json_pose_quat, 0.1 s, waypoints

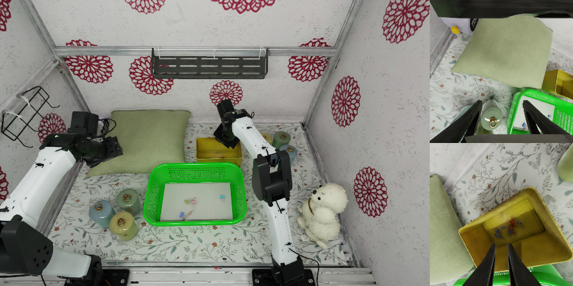R 508 -120 136, 38 14 -91, -47 -82 -32, 19. L 362 292 234, 55 -2 -84, 33 -91 24, 70. Camera -143 -77 861, 67 0 -75, 0 -100 1
{"right": {"position": [0.508, -0.120, 0.136], "rotation": [0.123, -0.940, 0.271, -0.168], "gripper": 0.019}, "left": {"position": [0.362, 0.292, 0.234], "rotation": [0.068, 0.938, 0.197, 0.277], "gripper": 0.070}}

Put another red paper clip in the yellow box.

{"right": {"position": [0.445, -0.087, 0.170], "rotation": [0.133, -0.941, 0.295, -0.097]}, "left": {"position": [0.362, 0.291, 0.233], "rotation": [0.069, 0.938, 0.196, 0.279]}}
